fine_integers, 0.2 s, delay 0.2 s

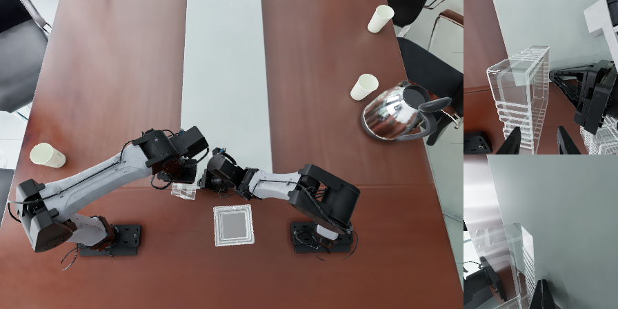R 172 58 11, 7 72 -69, -9 -69 -72, 1. L 170 93 128, -3 -5 -100, -12 -99 6, 37. Camera 4 -40 874, 30 -2 -95, -1 -100 1
17212,5757,1148,-23319,1392,-363,56,16968,9322,12762,30818,-1859,-441,3694

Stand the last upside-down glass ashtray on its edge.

17336,5839,1272,-23288,1405,-384,36,17361,8554,12498,30655,-1839,-295,3610
